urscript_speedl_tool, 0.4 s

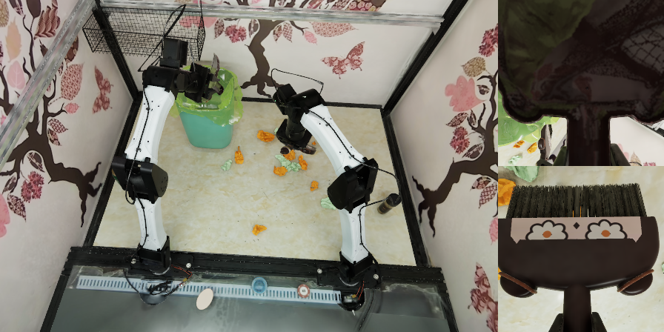R 162 790 546, 6 99 14, 86 2 -51, 21. L -96 647 675, 55 62 55, 29 -77 57, 29. Camera 983, 2 86 51, 100 -2 0

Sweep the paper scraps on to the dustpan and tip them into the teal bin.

speedl(in_tool([0.067, -0.070, 0.020, 0.40, 0.06, -1.25]), a=5) # right
rq_move(255) # right
speedl(in_tool([-0.060, -0.050, -0.013, 0.30, 0.11, 1.11]), a=5) # left
rq_move(255) # left
